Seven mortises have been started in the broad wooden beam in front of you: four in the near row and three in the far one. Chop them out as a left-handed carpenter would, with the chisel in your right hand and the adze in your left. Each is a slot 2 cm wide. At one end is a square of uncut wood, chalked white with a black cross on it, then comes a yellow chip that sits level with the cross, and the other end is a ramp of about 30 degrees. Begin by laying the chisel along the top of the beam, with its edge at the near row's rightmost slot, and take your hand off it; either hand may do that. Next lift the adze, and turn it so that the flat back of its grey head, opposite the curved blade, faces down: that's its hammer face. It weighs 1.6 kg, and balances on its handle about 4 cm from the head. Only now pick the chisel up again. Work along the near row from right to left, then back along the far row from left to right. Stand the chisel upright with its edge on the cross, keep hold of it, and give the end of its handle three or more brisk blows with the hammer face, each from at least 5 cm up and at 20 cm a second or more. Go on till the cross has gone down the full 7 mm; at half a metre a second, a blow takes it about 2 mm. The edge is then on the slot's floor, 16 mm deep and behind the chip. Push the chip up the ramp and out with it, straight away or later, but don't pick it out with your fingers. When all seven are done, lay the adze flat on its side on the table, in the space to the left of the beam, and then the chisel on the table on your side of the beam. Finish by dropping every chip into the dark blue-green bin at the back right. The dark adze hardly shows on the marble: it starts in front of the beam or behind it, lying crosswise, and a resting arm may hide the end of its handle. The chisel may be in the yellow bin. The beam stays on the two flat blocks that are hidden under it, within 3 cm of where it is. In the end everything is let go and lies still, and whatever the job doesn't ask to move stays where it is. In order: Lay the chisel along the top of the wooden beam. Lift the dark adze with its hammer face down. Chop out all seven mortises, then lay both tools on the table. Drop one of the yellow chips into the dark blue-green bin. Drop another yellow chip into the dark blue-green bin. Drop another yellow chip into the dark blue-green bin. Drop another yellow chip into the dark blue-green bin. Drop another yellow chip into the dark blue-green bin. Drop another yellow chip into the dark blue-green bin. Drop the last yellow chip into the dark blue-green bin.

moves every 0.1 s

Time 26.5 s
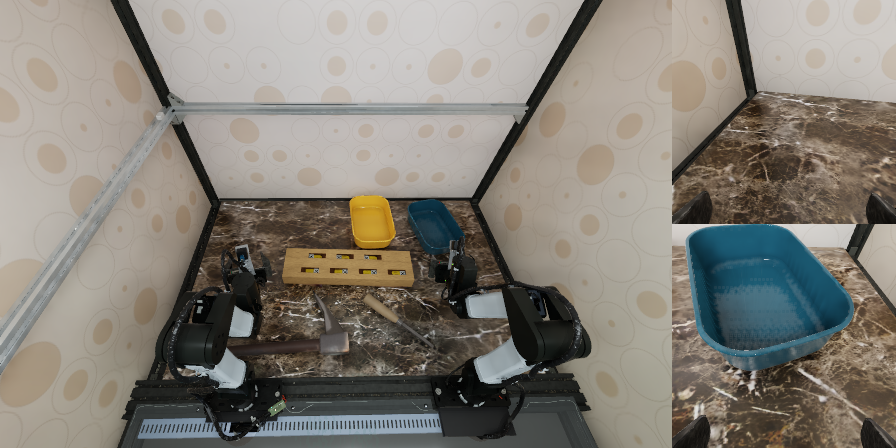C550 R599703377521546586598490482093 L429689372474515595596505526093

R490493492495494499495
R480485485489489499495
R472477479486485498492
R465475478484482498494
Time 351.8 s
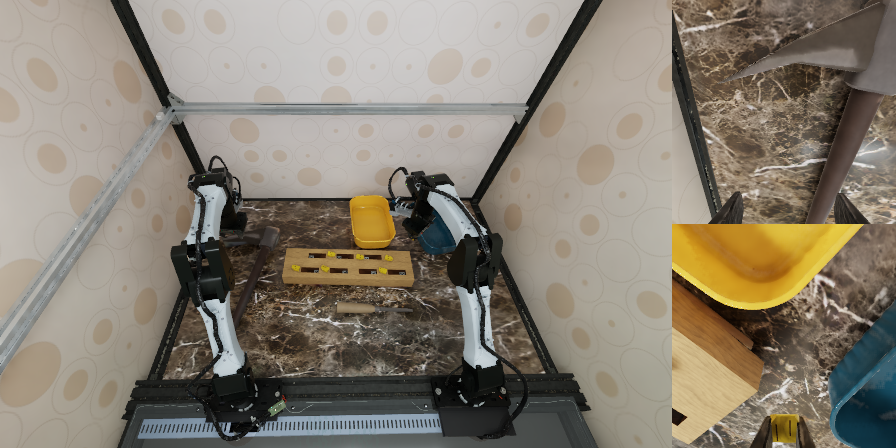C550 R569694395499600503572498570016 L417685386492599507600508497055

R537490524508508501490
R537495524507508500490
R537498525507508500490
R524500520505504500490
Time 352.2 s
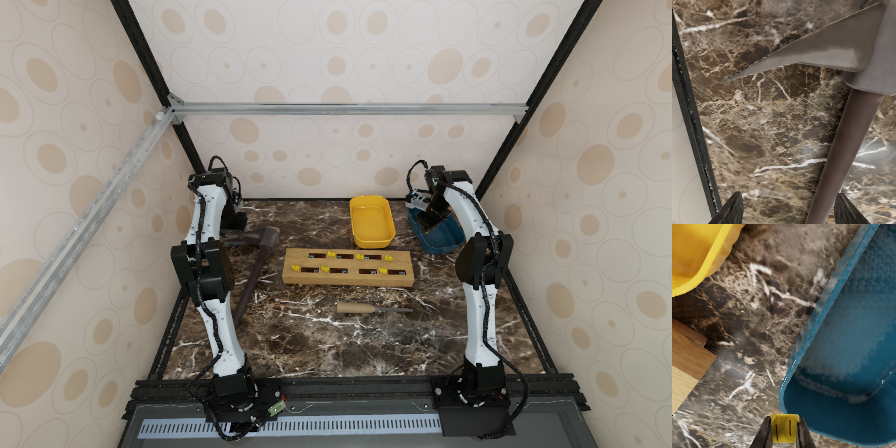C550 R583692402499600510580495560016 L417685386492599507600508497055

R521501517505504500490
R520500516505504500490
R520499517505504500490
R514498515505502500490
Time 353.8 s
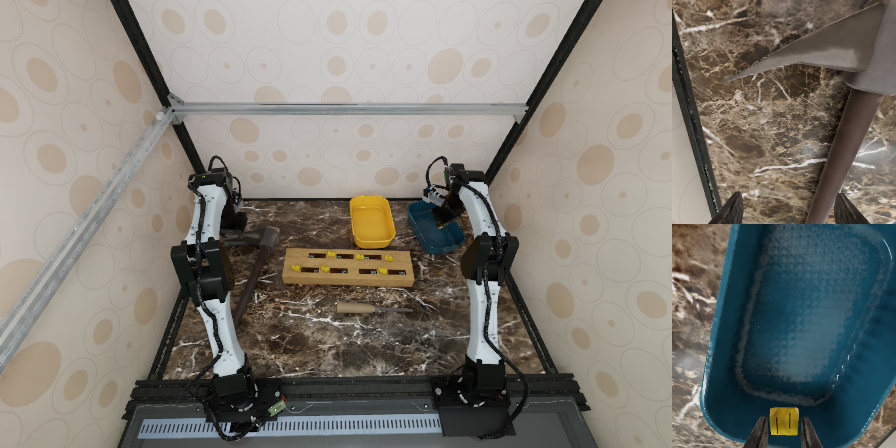C550 R597695409500599516586492550031 L417685386492599507600508497055

R501498503502500500520
R501495504
R501497502
R501496502
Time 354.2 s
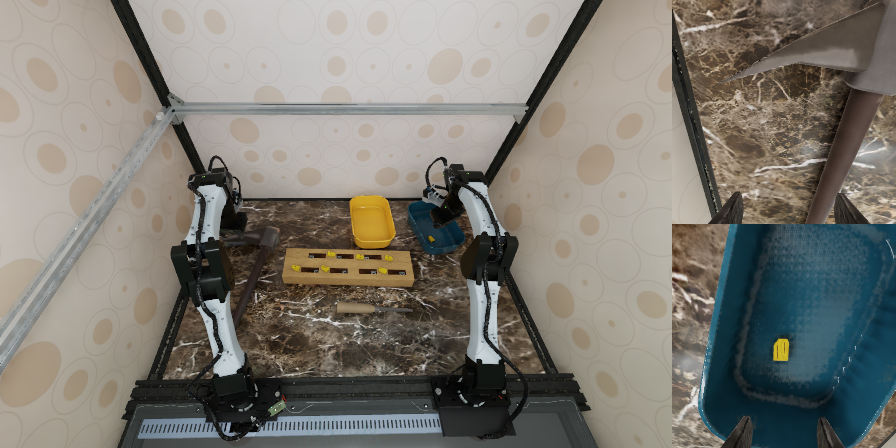C550 R597695410500599516586492550041 L417685386492599507600508497055

R501495502
R501494502
R500494501
R500494500
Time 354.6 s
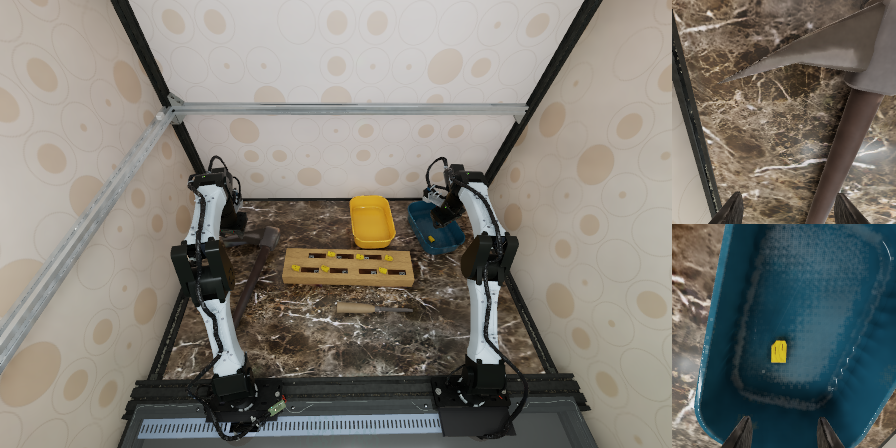C550 R597696410500599517586491550041 L417685386492599507600508497055

R499494500
R499493500
R499493500
R499493500
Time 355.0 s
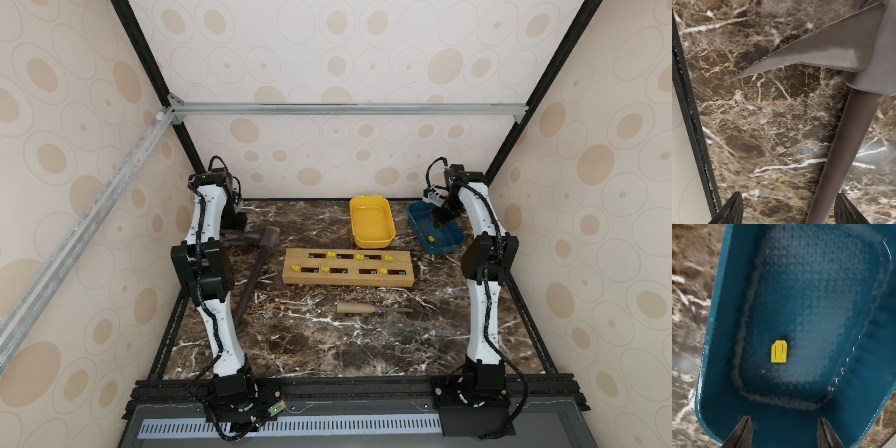C550 R597696410500599517586491550041 L417685386492599507600508497055

R500494500
R499498500
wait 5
R486502496498496500500
R452504485494486499500
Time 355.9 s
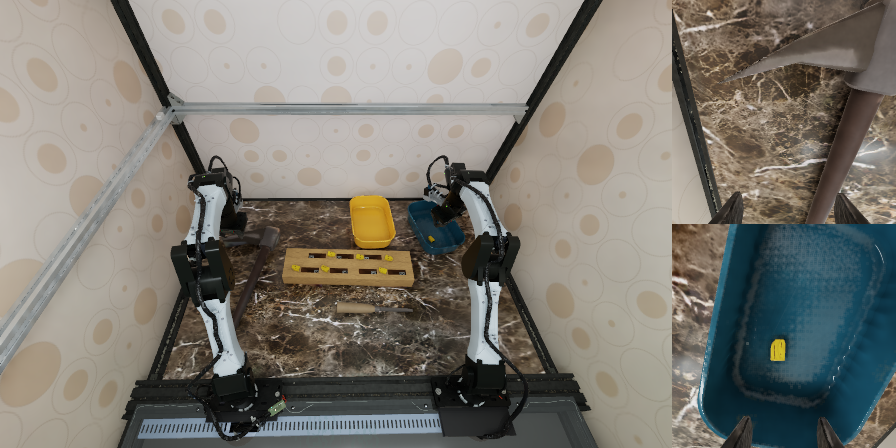C550 R596694410500598518586491550041 L417685386492599507600508497055

R412508465490474499500
R376511438485461497500
R404506448489468498500
R415503443492468497500
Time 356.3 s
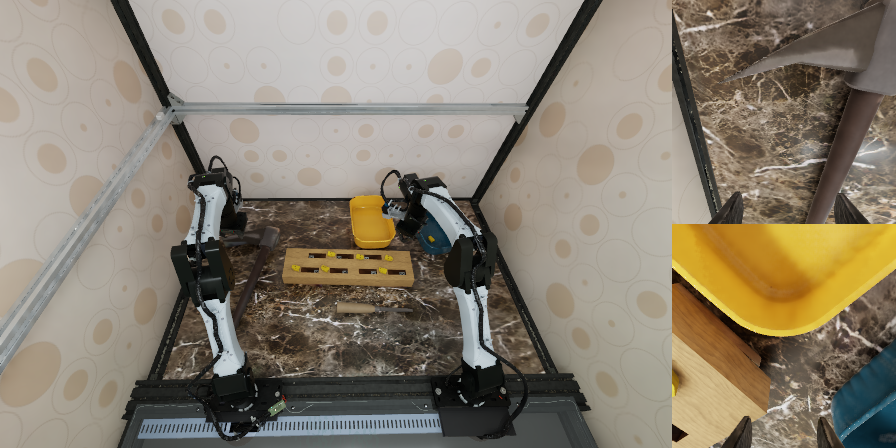C550 R560696394497600505562498578041 L417685386492599507600508497055

R437505442492472497500
R457508445492477495500
R472505467495484497500
R489504486498492498500
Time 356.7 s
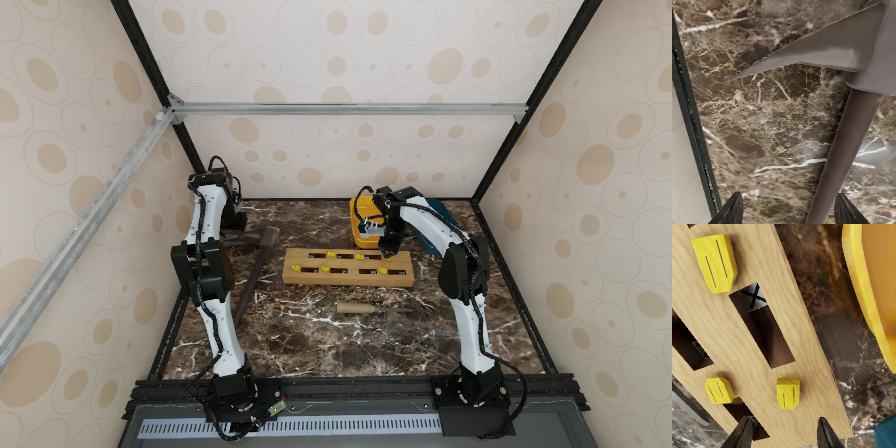C550 R545697380499600498543502590041 L417685386492599507600508497055

R503504497
R507504499
R506504498
R505504497
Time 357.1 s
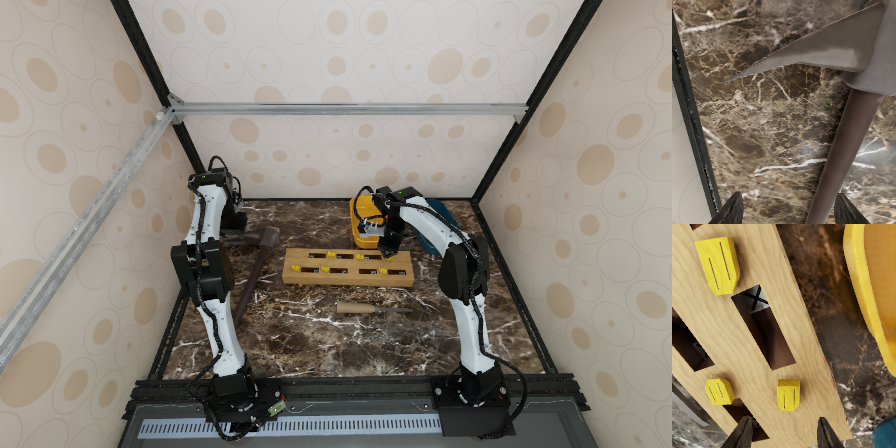C550 R545697380499600498542502591041 L417685386492599507600508497055

R505504497
R504503498
R503501499
R501499500
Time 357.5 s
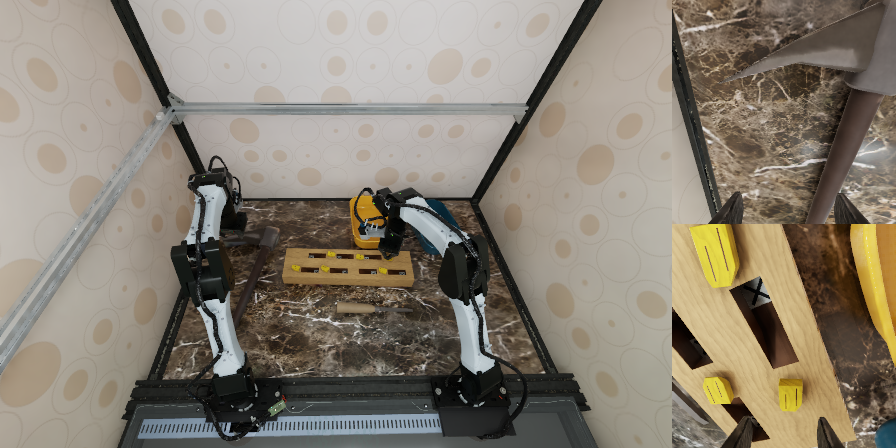C550 R546698379500600497542503591041 L417685386492599507600508497055

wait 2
R500502500
R500505500500501500500
R500506500
R500508501500502500500
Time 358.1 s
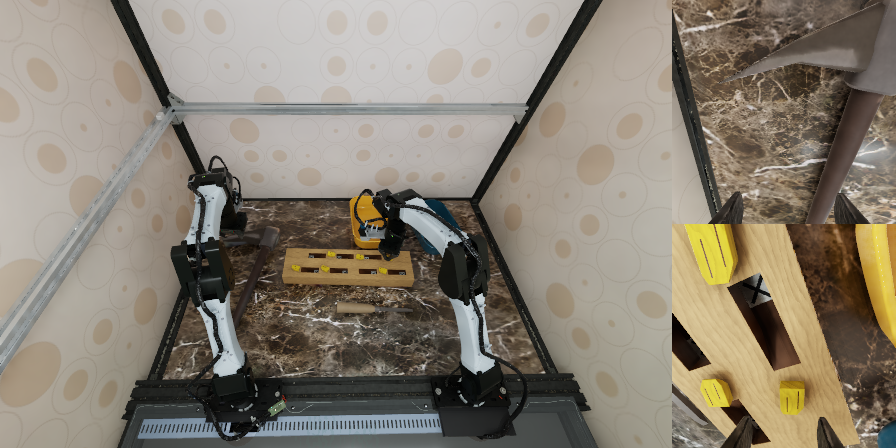C550 R546699379501600496542503591041 L417685386492599507600508497055

R500508503501503500500
R500507503501503501500
R500508502501503501500
R500508503501503501500
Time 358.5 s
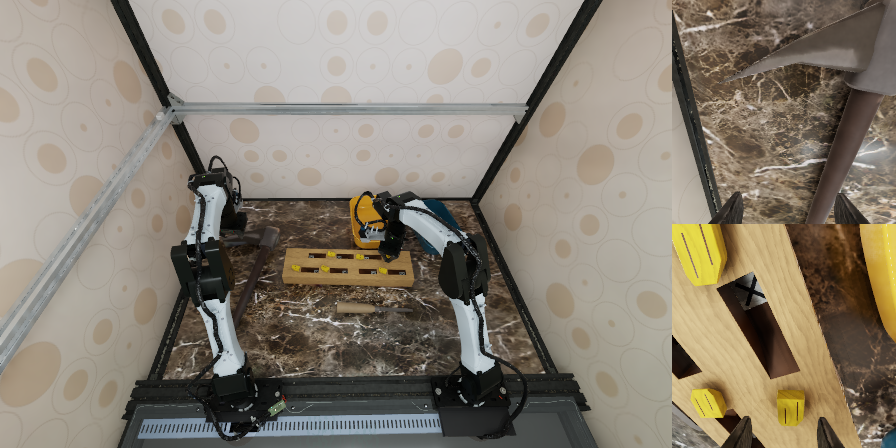C550 R547702379501600496542504590041 L417685386492599507600508497055

R499506503501503501500
R498506503502503501500
R498508502
R498508501
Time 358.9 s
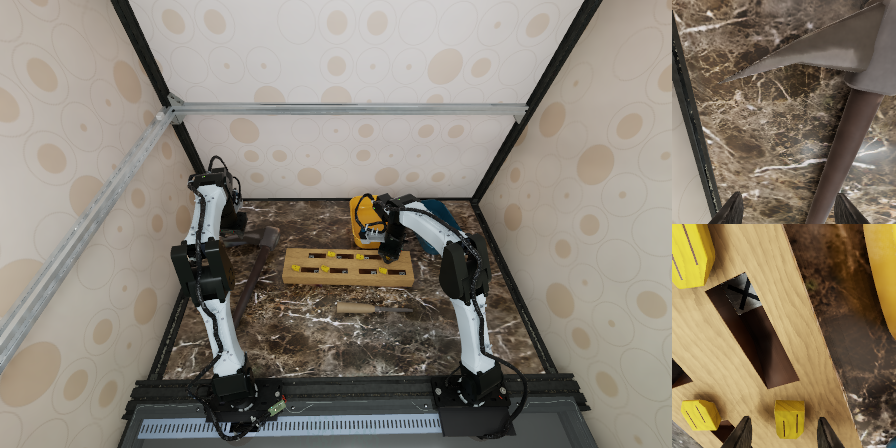C550 R547704379501600496543503590041 L417685386492599507600508497055

R498508503
R497508503
R498508502
R498510502
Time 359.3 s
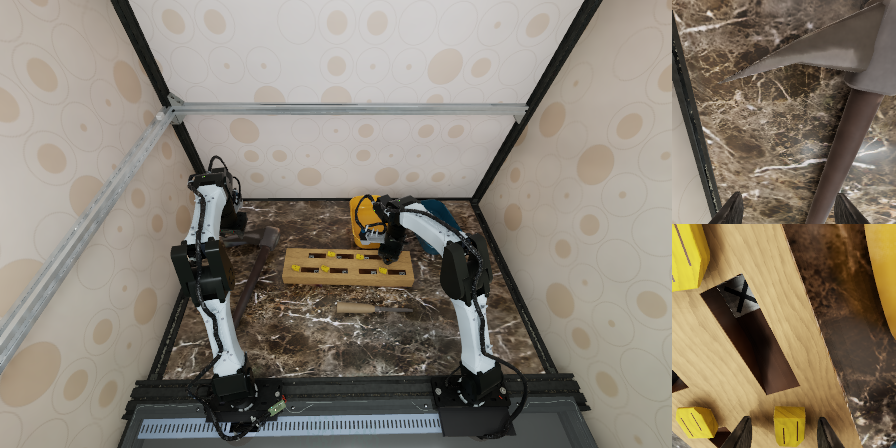C550 R547705379500600497543502590041 L417685386492599507600508497055

R498513503
R498514503
R500500500500500500500
hold
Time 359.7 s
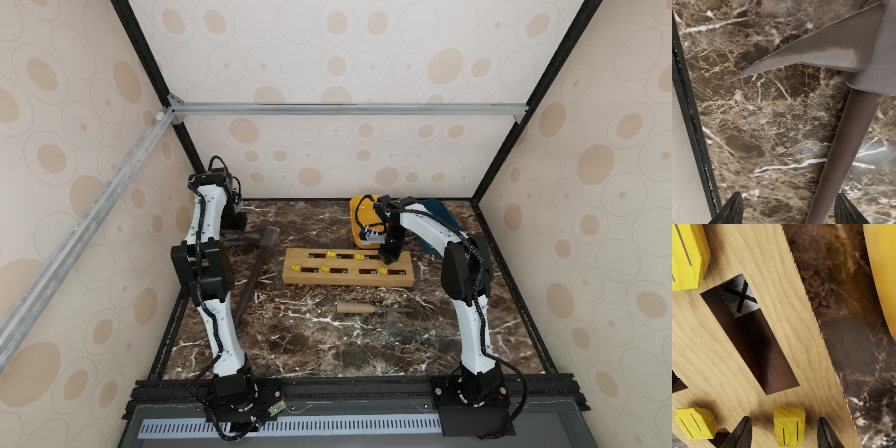C550 R547705379500600498543502590041 L417685386492599507600508497055

hold
hold
R500501500500500500466
R500501500500500500466
R500501500500500500482
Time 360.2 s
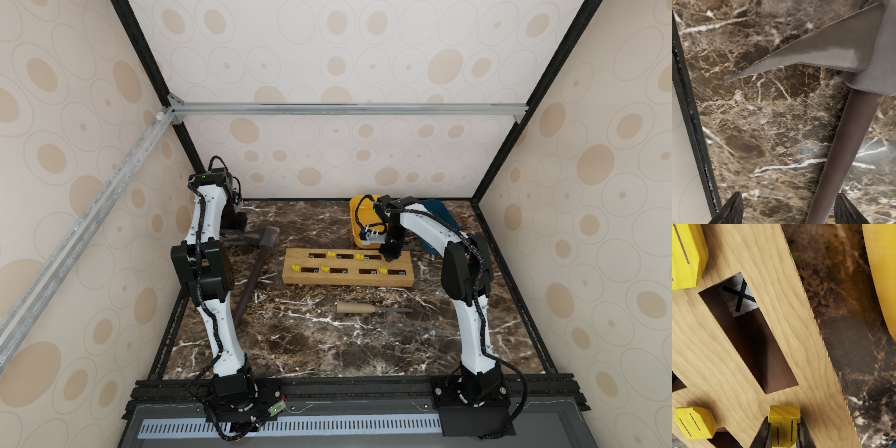C550 R547705379500600498543502590016 L417685386492599507600508497055

R500501500500500500492
R500501500500500500492
R499501500500500500492
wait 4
R502483502
R504465503500501500490
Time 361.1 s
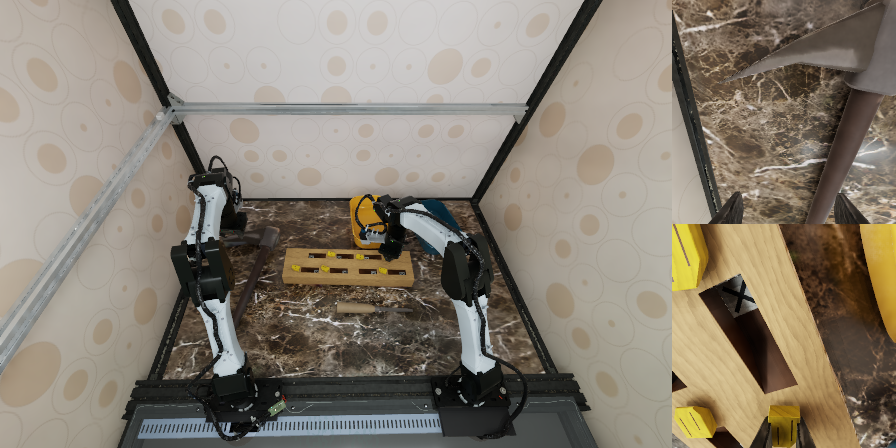C550 R547703379500600499543501590016 L417685386492599507600508497055

R511459510502503501490
R519464512501505500490
R530483512499507499490
R535493515499508499490
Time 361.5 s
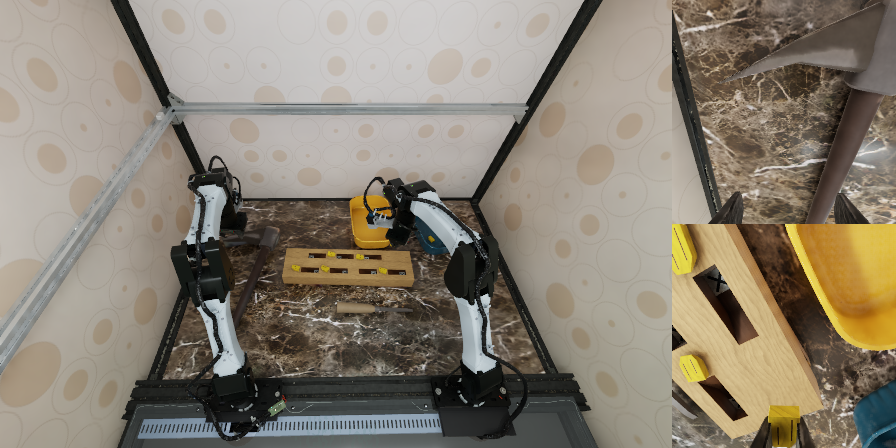C550 R553691385498600504549497587016 L417685386492599507600508497055

R535502518500508499490
R533505521501508500490
R531506524502508500490
R530507527503508500490
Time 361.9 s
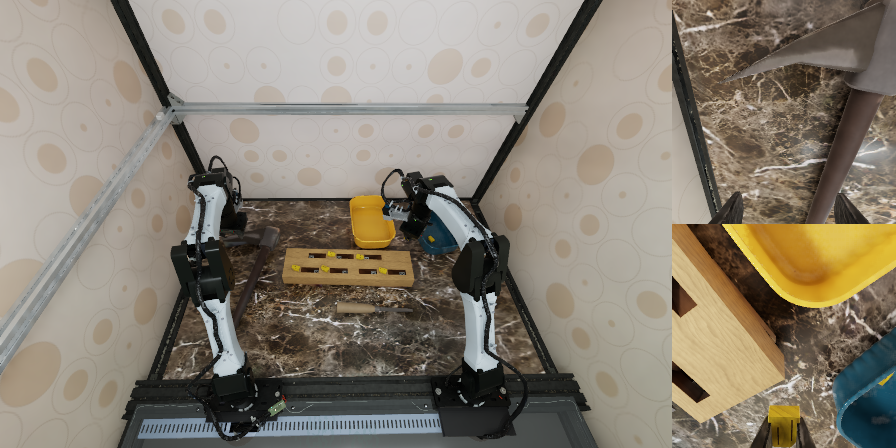C550 R565689391498600507558495581016 L417685386492599507600508497055

R530509529503508500490
R530510530504507500490
R531510530504507501490
R531510530505508501490
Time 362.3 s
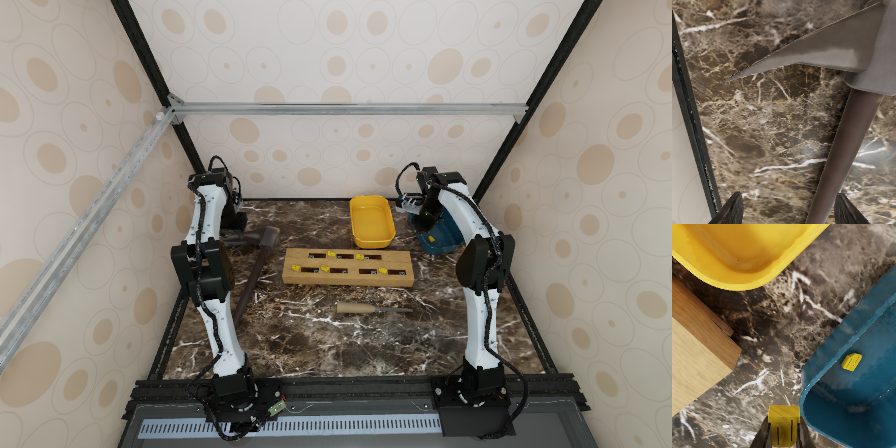C550 R576689398498599512566492575016 L417685386492599507600508497055

R531510531506508501490
R531510532506508501490
R520510525504505501490
R518511524504505501490
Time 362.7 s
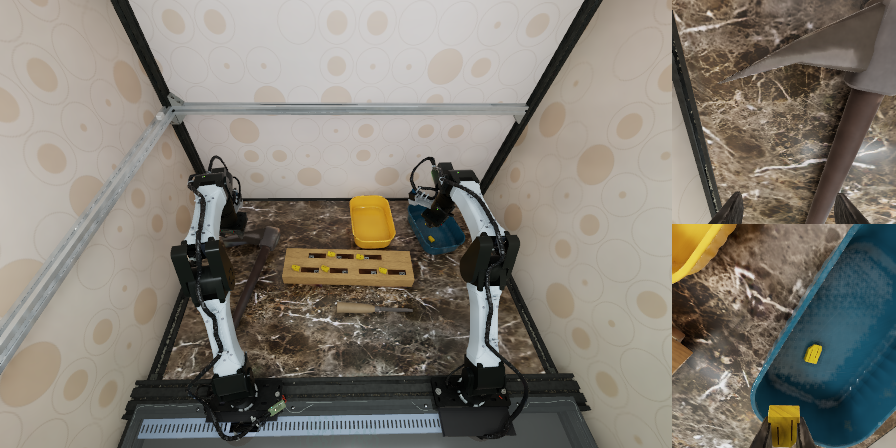C550 R586690405499598517572489568016 L417685386492599507600508497055

R516513520503504501490
R516513521504505501490
R511512518503503501490
R511511518503503501490
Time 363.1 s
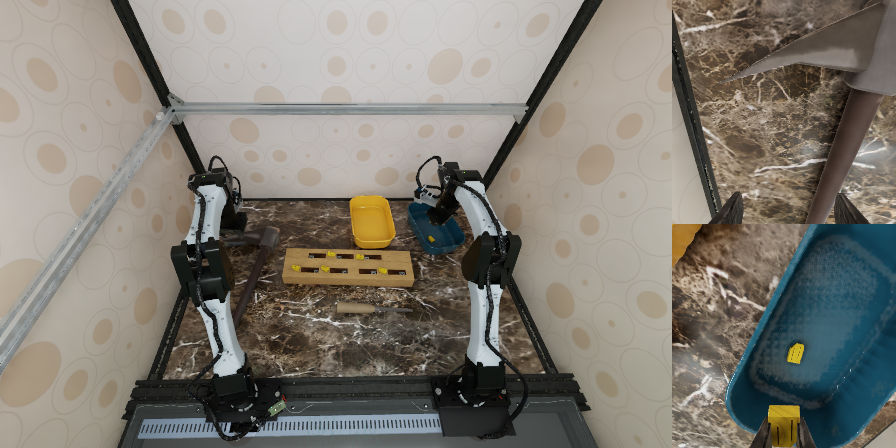C550 R591691408500598520575487565016 L417685386492599507600508497055

R509511518503503501490
R508511517503503501490
R507512515502503501490
R507512514502503501490
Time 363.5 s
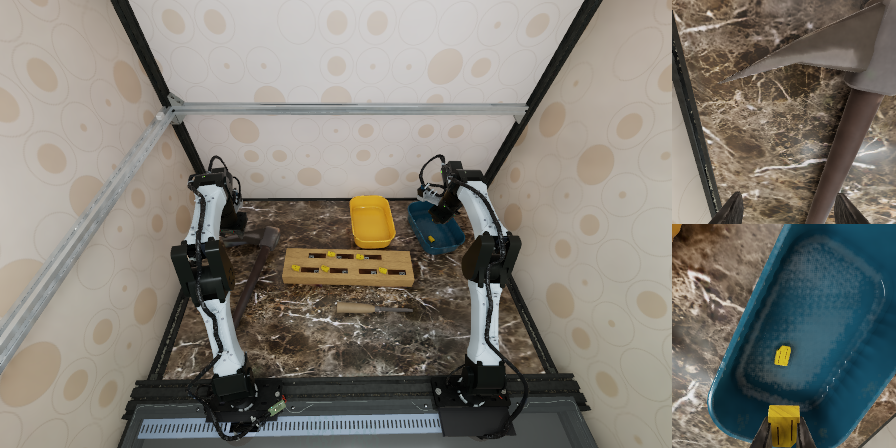C550 R593691411500598522576486563016 L417685386492599507600508497055

R507511514502503501490
R507512514502503501490
R507511514502503501490
R504511512502503501490
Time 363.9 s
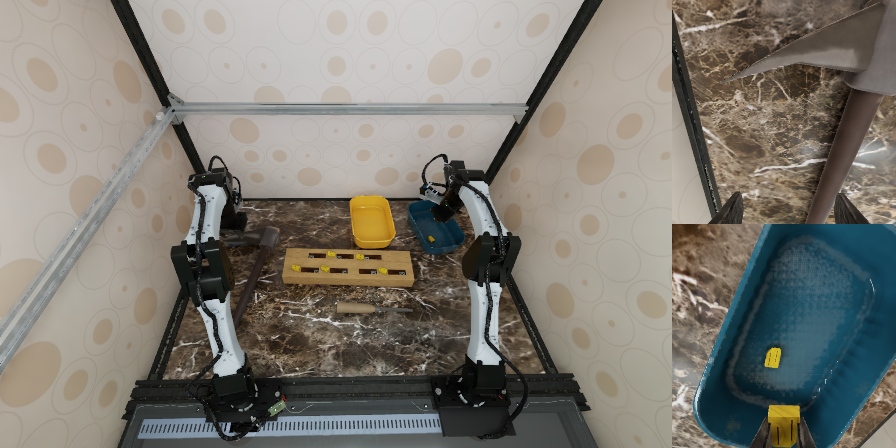C550 R595691413500597523577485562016 L417685386492599507600508497055

R502511510
R500511509501502501527
R500511508500501501527
R500511507500501501520
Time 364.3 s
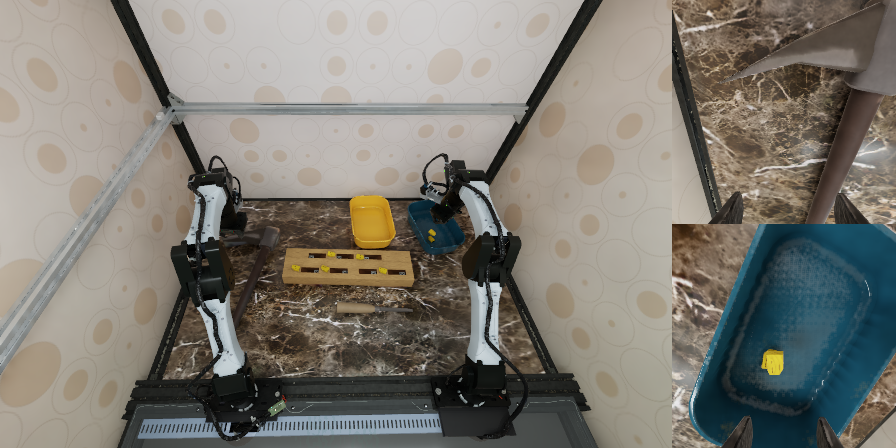C550 R596692414501597525577484561041 L417685386492599507600508497055

R500511507
R500510504
R500506504
R500502503
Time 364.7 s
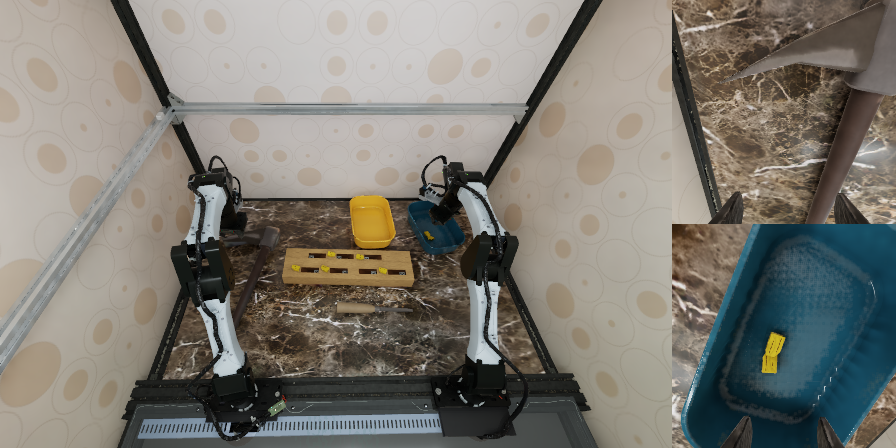C550 R596695414500597523578485561041 L417685386492599507600508497055

R500499503
R499498502
hold
hold
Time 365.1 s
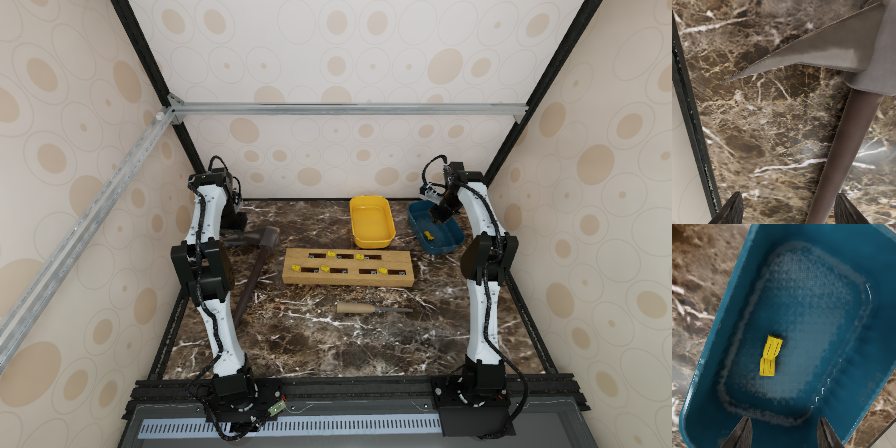C550 R596694415500597525578485560041 L417685386492599507600508497055

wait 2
R491501496499499500500
R468501488496495500500
R438503472493490500500
R406501452490483500500
R386495431488478499500
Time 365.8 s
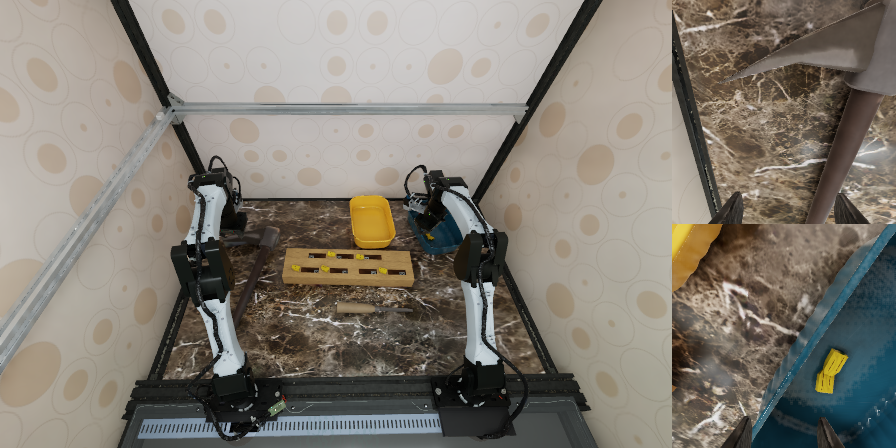C550 R583701408498599514574492567041 L417685386492599507600508497055

R388484419491477499500
R406480412493479498500
R431485411493482497500
R453489423494486497500
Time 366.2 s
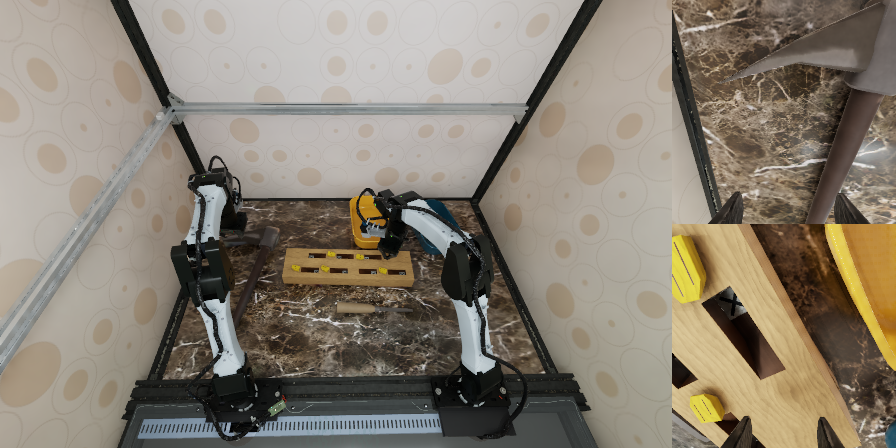C550 R544700377499600499549501587041 L417685386492599507600508497055

R474492446496491498500
R492492471499497499500
R501491488
R504490493
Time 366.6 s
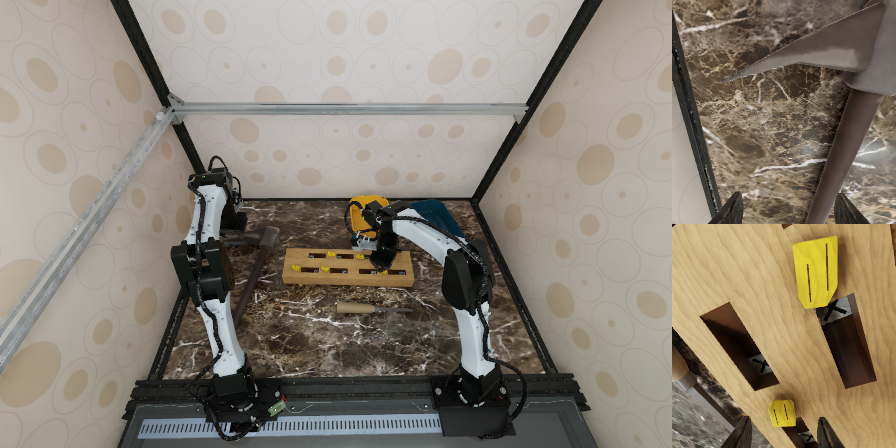C550 R539701369501600496545503589041 L417685386492599507600508497055

R504489493
R504489492
R504488492
R504489494
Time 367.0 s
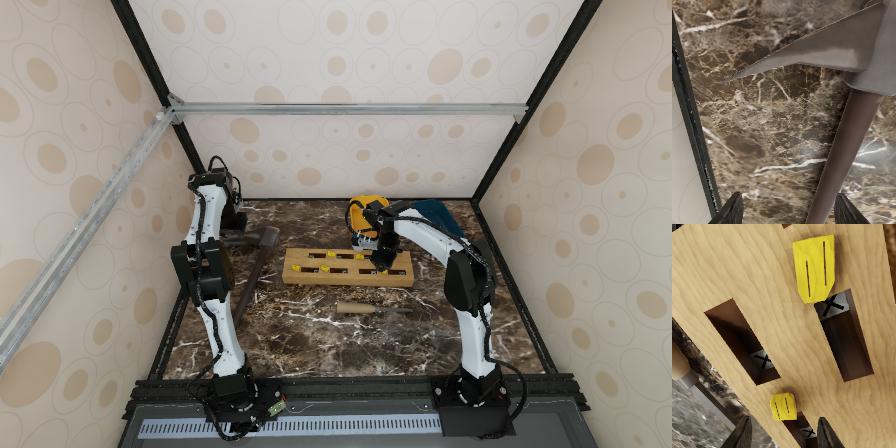C550 R539699368500600498546502589041 L417685386492599507600508497055

R504493495
R504499496
R503503497498499498500
R502503498
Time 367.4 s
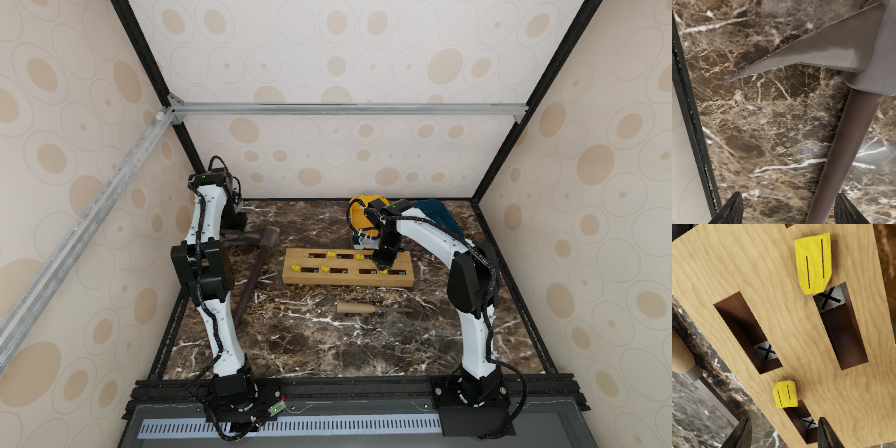C550 R540697368499600499546501589041 L417685386492599507600508497055

R501503499
R501503500
R500503500
R500503501
R500503501
R500503501
R499503500
R499503500
R500503501
R500503501
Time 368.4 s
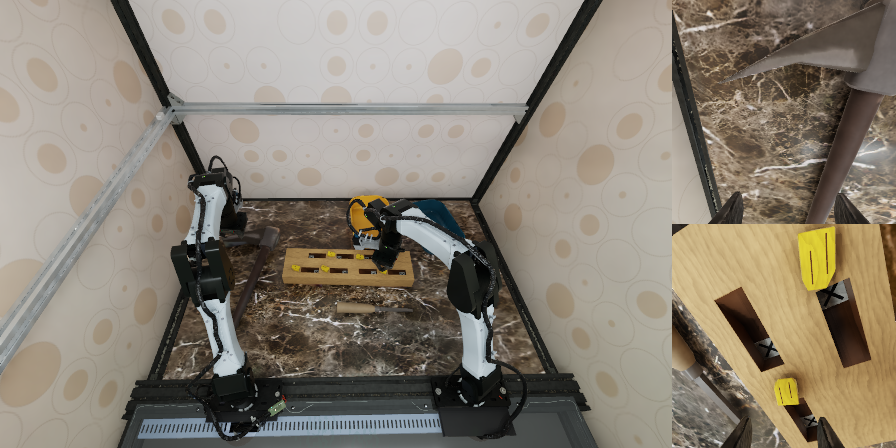C550 R540697367500600498545502589041 L417685386492599507600508497055

R500502501
hold
hold
hold
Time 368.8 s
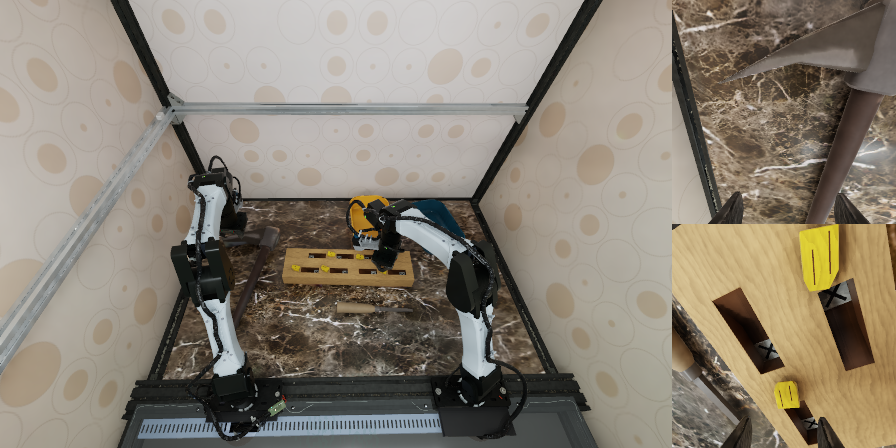C550 R540698367500600498545502589041 L417685386492599507600508497055

hold
R499502500500498500500
R500505500500496500500
R500506501500495500500
R501509500500494500500
R501512499500493500500
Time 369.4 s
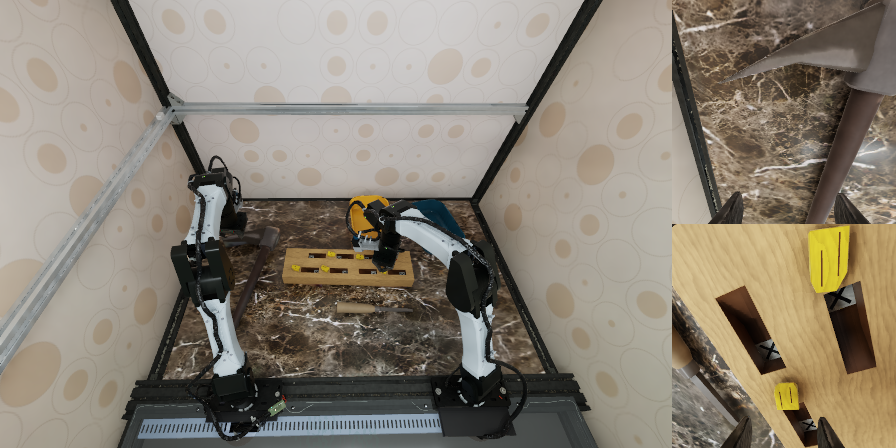C550 R540699367500600497541503591041 L417685386492599507600508497055

R501512499500494500500
R500510500500495500500
R499510502501496501500
R499510501
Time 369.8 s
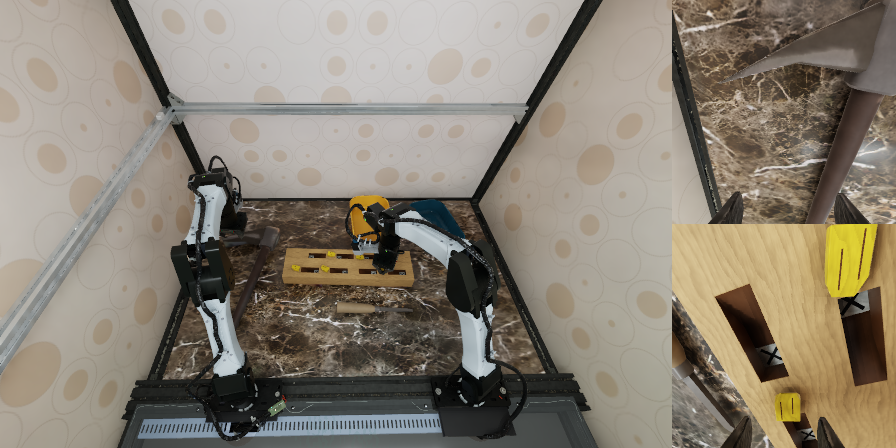C550 R540701367501600497536503593041 L417685386492599507600508497055

R500512500
R499511501
R499510501
R499511501
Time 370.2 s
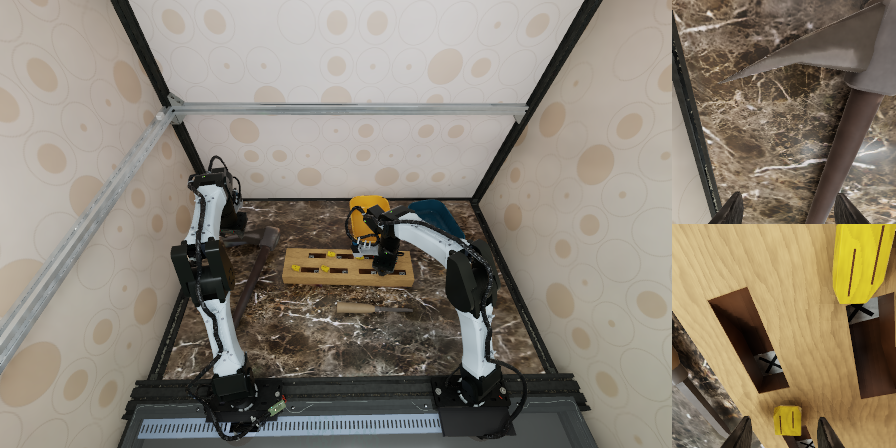C550 R540703367501600497535503594041 L417685386492599507600508497055

R500512500
R500512500
R500512500
R499512500
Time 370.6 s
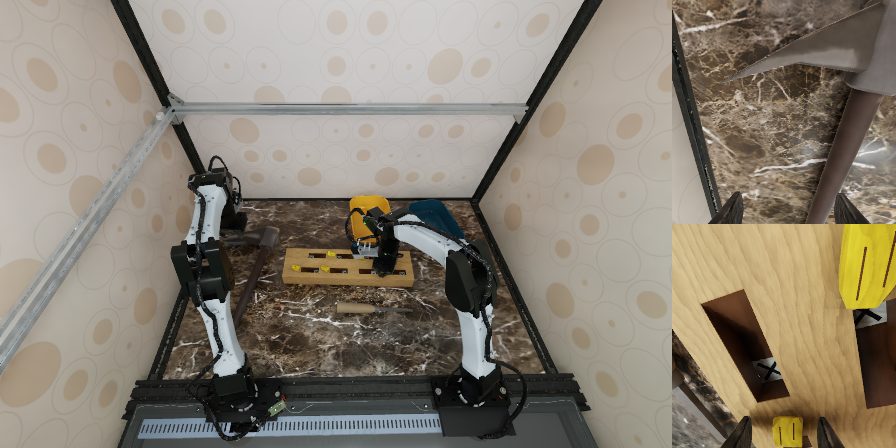C550 R540705367501600497535503594041 L417685386492599507600508497055

R500500500
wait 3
R500500500500500500465
R500501500500500500465
R500500500500500500483
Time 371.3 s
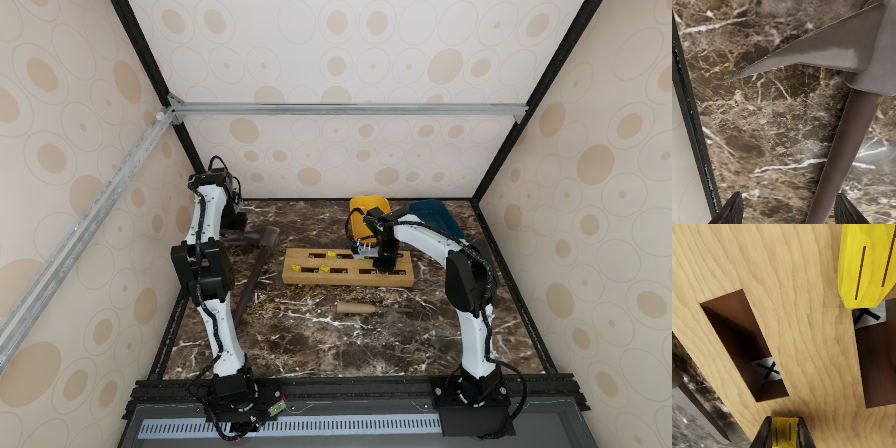C550 R541705367501600497535502594016 L417685386492599507600508497055

R500500500500500500492
R500500500500500500492
R500500500500500500492
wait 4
R502482502
R504464504501501500490
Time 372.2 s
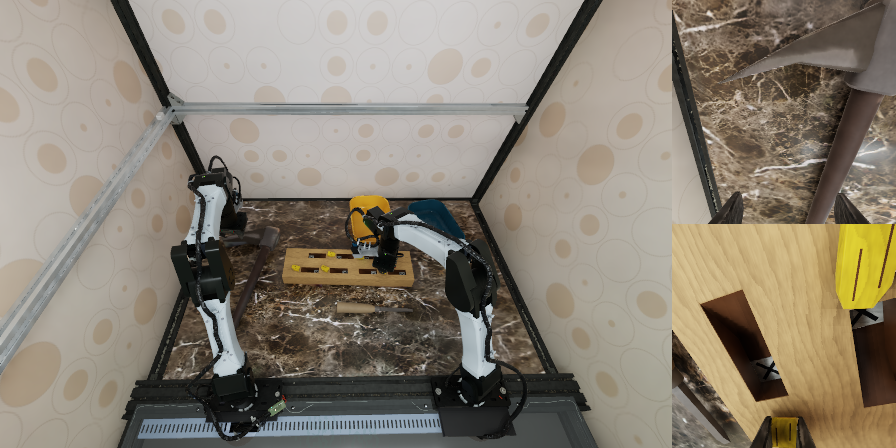C550 R540705367501600497535502594016 L417685386492599507600508497055

R510457512502503501490
R518460516502505500490
R528475518501508500490
R532487520501509499490
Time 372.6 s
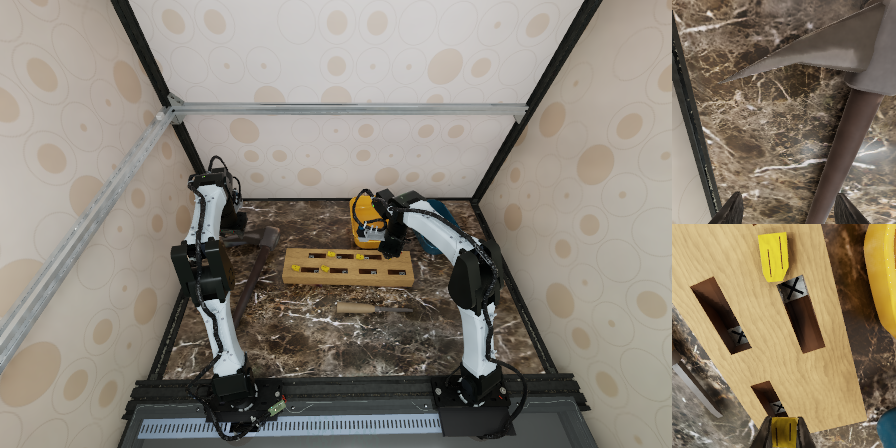C550 R545692374498600502541499591016 L417685386492599507600508497055

R533495522502509499490
R531498526503508500490
R529497529504508501490
R528496532506508501490
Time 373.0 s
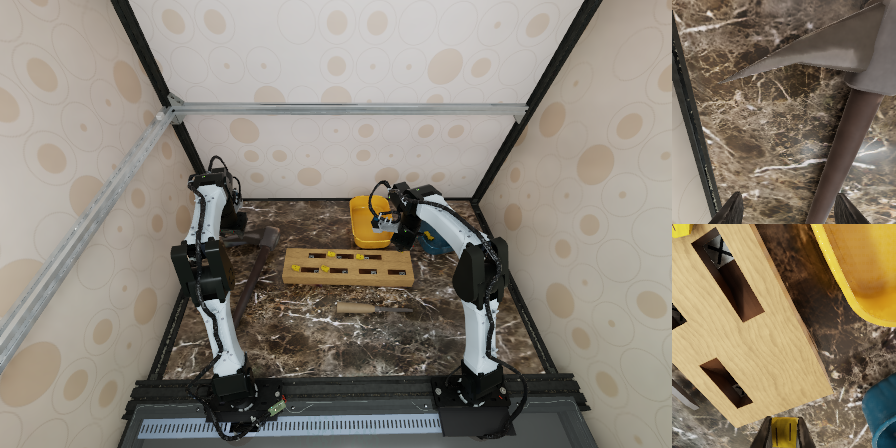C550 R555692380499600503549498587016 L417685386492599507600508497055

R527496533507508501490
R527496534507508501490
R527496535508508502490
R527495536508508502490
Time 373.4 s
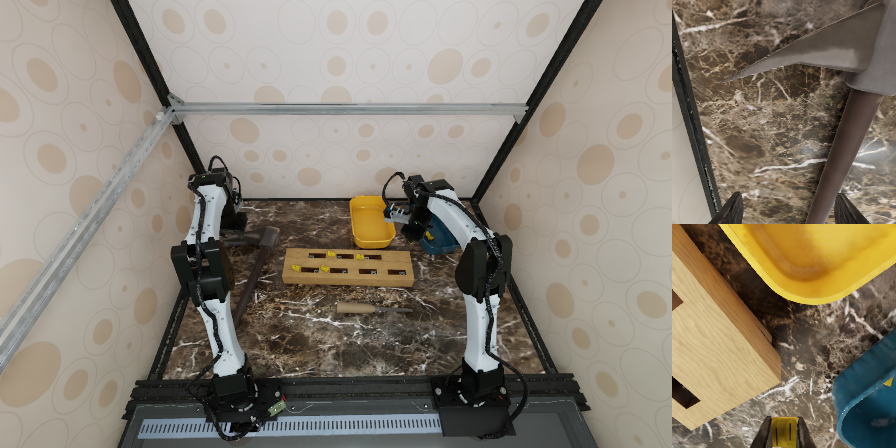C550 R565692390498600508557494582016 L417685386492599507600508497055

R528495535508508502490
R527495537509508502490
R527496536509508502490
R528496535509509502490
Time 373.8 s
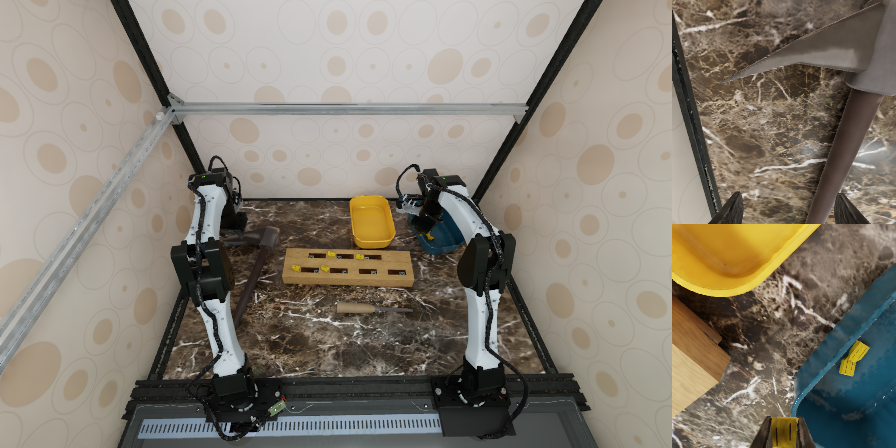C550 R576692400499599515566490575016 L417685386492599507600508497055

R528497536509509502490
R528497536510509502490
R518497527508506502490
R516497525508506502490
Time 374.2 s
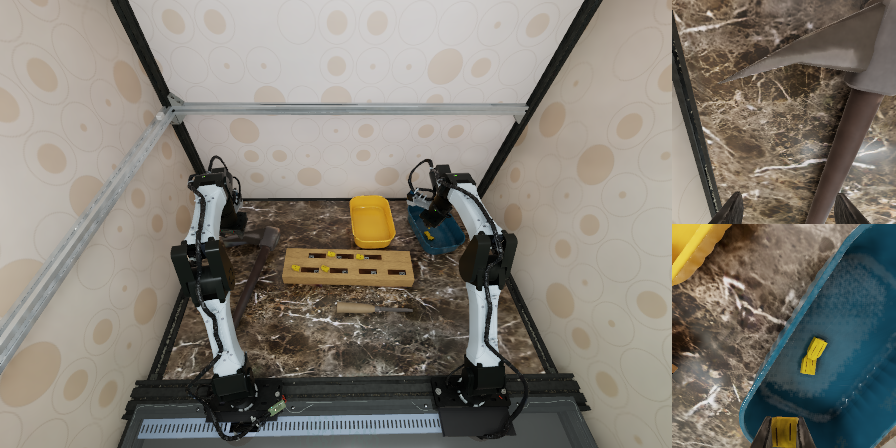C550 R585693408499598520571486569016 L417685386492599507600508497055

R514497525508506502490
R515496527508506502490
R510497521507505502490
R510497518506505502490
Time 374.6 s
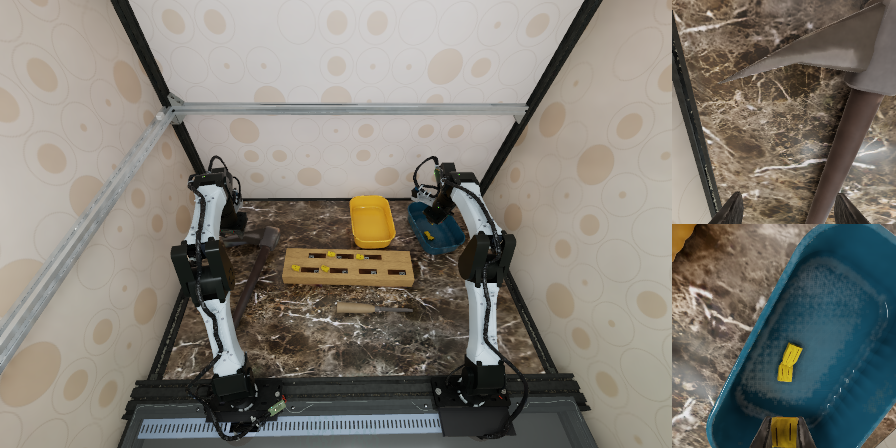C550 R590694413500597524574484565016 L417685386492599507600508497055

R508497514505505502490
R507497516506505502490
R507498515506505502490
R507497515506505502490
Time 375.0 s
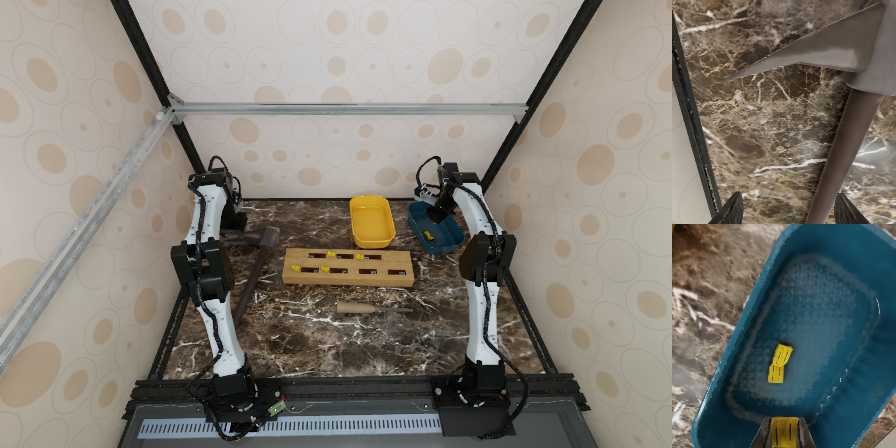C550 R592695415501597525576483563016 L417685386492599507600508497055

R507496516506505502490
R506497517506504502490
R506496516506504502490
R503496512505504502490
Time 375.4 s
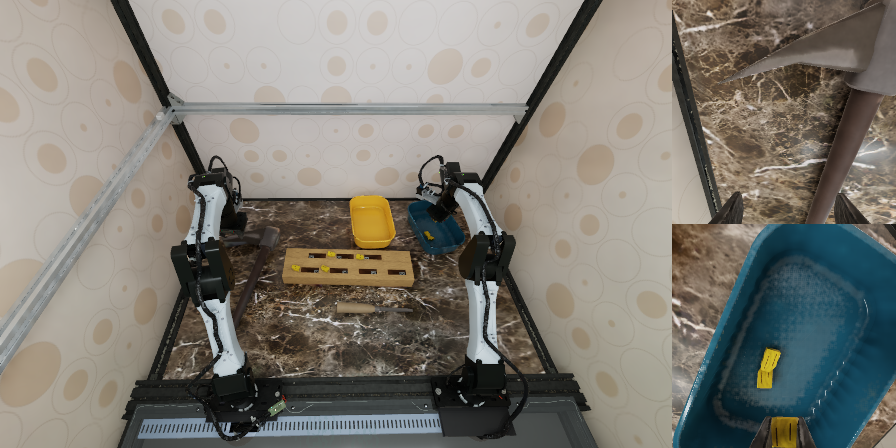C550 R594695418501596527577482561016 L417685386492599507600508497055

R502494510505503502490
R500493509505503502527
R500494509505502502527
R500494509505502502520
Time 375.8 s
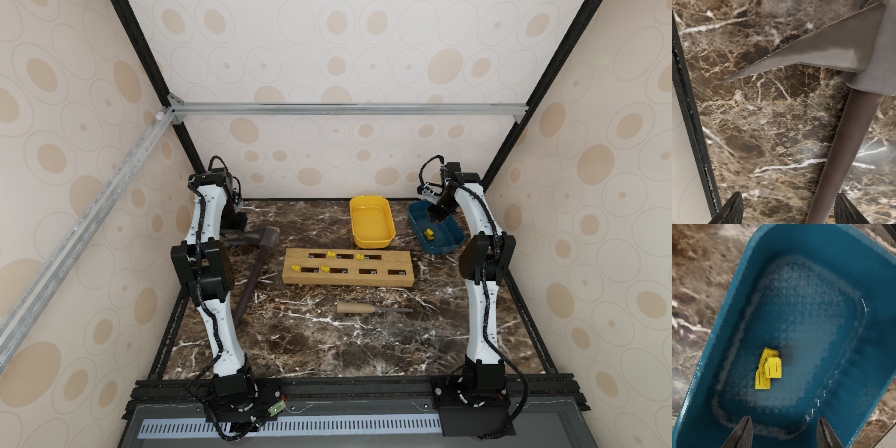C550 R595695418501596528577482561041 L417685386492599507600508497055

R500494509504502502500
R500494507504502502500
R499495505503502502500
R499498502
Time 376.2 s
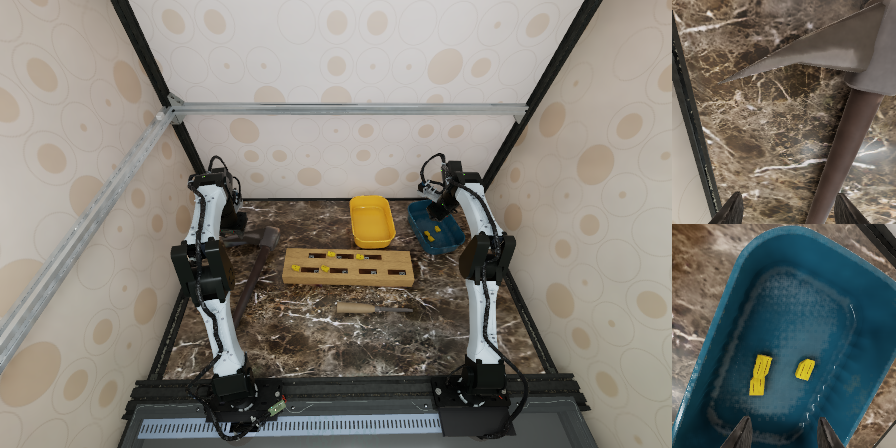C550 R595694420500595531579481558041 L417685386492599507600508497055

hold
hold
hold
hold
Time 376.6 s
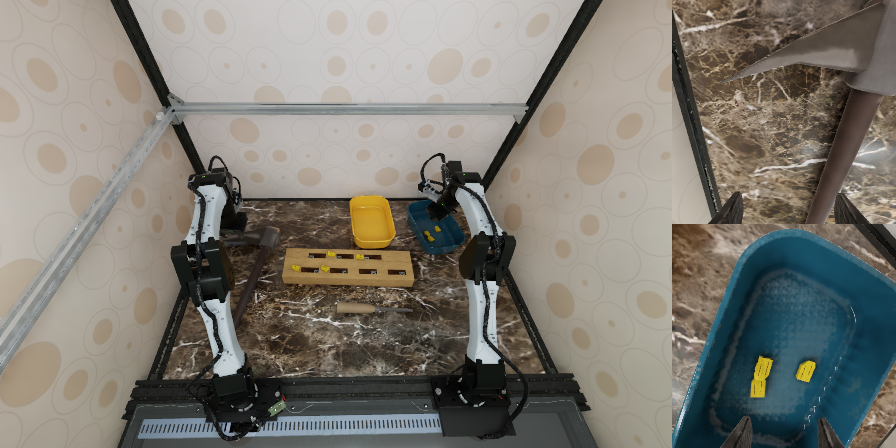C550 R595695420500595531579481558041 L417685386492599507600508497055

hold
R500498500
R500497500
R500497500
R490498498499498500500
R464500492497493500500
R427502482493486500500
